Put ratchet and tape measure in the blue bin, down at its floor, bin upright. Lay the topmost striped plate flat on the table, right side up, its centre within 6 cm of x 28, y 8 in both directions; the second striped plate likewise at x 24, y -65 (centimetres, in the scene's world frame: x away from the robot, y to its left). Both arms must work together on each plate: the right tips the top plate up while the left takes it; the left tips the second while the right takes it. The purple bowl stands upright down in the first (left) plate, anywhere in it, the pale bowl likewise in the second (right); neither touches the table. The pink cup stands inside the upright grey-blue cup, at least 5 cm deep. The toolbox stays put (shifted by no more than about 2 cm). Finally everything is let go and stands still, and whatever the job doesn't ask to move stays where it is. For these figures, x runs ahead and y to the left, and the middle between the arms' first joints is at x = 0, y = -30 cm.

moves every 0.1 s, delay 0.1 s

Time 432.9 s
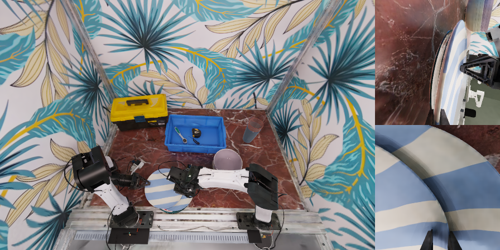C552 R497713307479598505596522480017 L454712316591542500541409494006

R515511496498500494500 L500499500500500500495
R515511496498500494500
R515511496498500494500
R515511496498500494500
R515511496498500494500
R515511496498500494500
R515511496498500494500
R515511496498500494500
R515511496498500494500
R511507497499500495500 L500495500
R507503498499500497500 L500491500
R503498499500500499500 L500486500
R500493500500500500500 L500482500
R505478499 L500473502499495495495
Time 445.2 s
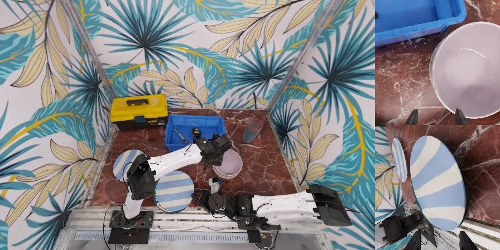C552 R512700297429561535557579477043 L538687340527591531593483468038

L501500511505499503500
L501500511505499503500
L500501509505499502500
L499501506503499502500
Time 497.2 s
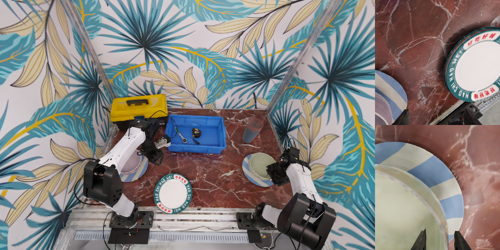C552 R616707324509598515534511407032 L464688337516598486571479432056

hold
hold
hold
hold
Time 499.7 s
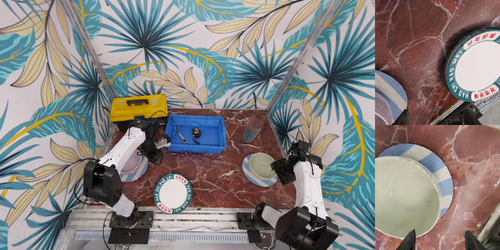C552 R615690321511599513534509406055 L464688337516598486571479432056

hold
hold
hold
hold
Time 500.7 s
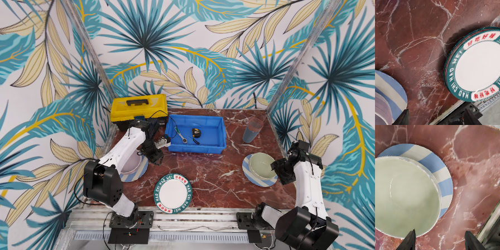C552 R615690321511599513534509406055 L464688337516598486571479432056

done
